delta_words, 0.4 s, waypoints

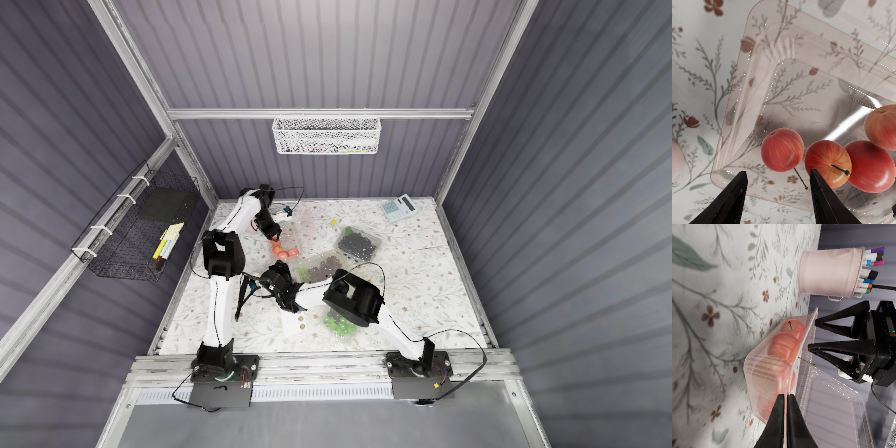R -226 829 477, -29 34 90, -12 -94 32, 4. L -271 821 604, 6 100 4, 67 -1 -74, 52. Camera 889, 0 78 63, 100 0 0

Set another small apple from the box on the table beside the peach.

R right 0 tipaway 0 close 4 L right 1 down 19 away 2 ccw 2 close 1
